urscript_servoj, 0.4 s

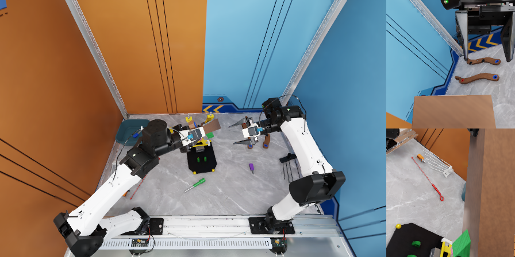R joints 6 93 104 -86 -67 -113, 282 -115 343, -1 93 -38, 78 24 58, 69. L joints -39 64 72 -19 19 42, 254 31 401, 52 -83 -18, -72 -32 -61, 33. Camera -129 51 876, 64 1 -76, 0 -100 -1
servoj([0.1105, 1.6235, 1.8199, -1.4941, -1.1699, -1.9694]) # right
rq_move(69) # right
servoj([-0.6738, 1.1092, 1.2627, -0.3366, 0.3271, 0.7260]) # left
rq_move(166) # left

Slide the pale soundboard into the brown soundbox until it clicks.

servoj([0.1027, 1.6023, 1.8199, -1.4830, -1.2116, -1.9650]) # right
rq_move(68) # right
servoj([-0.7337, 1.1370, 1.3047, -0.4246, 0.3876, 0.7250]) # left
rq_move(255) # left
